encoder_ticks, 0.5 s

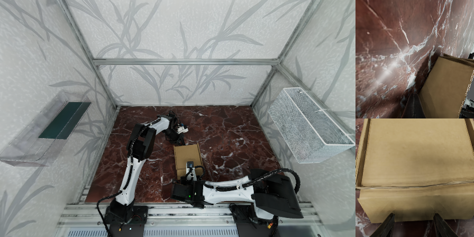R joints 80 103 52 -26 40 72, 165 -3 31, 65 5 -76, 6 -100 -1, 49. L joints -22 141 107 -59 46 11, 369 17 12, -32 -65 -69, -40 -57 72, 0. Camera -49 60 798, 64 0 -77, -1 -100 0
2958,3218,2639,1755,2501,2866,49,1793,3656,3261,1378,2573,2174,0

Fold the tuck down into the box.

2920,3222,2635,1790,2499,2811,50,1789,3645,3257,1373,2567,2176,0
